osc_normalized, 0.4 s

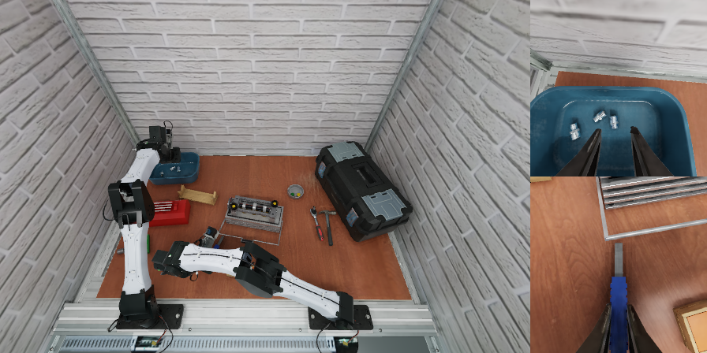R 202 137 25, 52 -23 -82, -38 -93 2, 19. L 635 365 103, 61 5 -79, 6 -100 -1, 30. Camera -123 -59 886, 64 0 -77, 0 -100 1

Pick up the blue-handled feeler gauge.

[0.003, 0.005, 0.000, 0.000, 0.000, 0.000, 1.00, 0.002, -0.001, 0.000, -0.001, -0.010, 0.005, 0.32]
